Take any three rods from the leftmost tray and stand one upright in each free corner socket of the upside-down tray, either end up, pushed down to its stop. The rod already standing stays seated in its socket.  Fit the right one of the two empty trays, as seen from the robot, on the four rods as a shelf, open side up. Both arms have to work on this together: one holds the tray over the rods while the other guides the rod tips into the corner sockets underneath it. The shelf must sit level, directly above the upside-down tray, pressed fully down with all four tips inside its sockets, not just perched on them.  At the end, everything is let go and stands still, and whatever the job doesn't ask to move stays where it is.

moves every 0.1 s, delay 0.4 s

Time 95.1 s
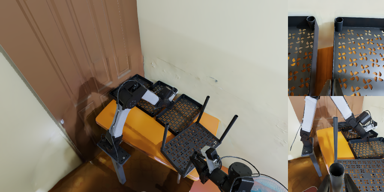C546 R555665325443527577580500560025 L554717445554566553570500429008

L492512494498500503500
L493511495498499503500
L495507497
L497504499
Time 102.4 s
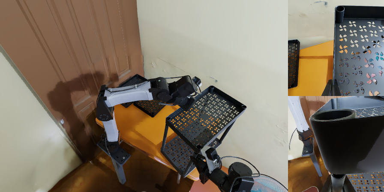C546 R555665325442527577580500560017 L561643382564562545559497419003

L499507500
L500504500
L500502500
hold
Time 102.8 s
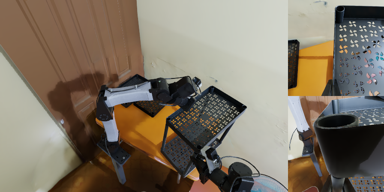C546 R555665325442527577580500560017 L561644382564562545559497419003

hold
hold
R500500499 L500503500500500501498
L499506500
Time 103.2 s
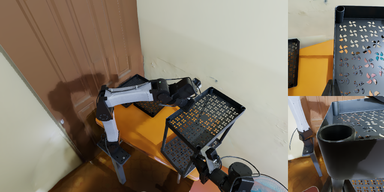C546 R555665325442527577580500560017 L561645382564563545559498419003

L499508500500500503498
L499508500
L499504500
L499504500
L499503500
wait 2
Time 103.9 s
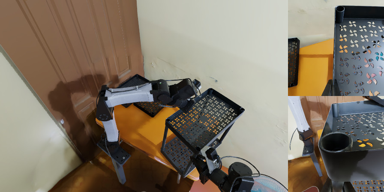C546 R555665325442527577580500560017 L560646382563563545559499419003

hold
hold
L500501501
R501500501 L501500502
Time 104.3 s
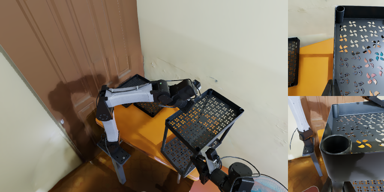C546 R555665324442527577580500560017 L560647382562564545559499419003

L501500502
L501500502
L501500502
L501500502
hold
hold
hold
L502500501
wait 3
L501503501
L501504501
L501504501
L501503500
hold
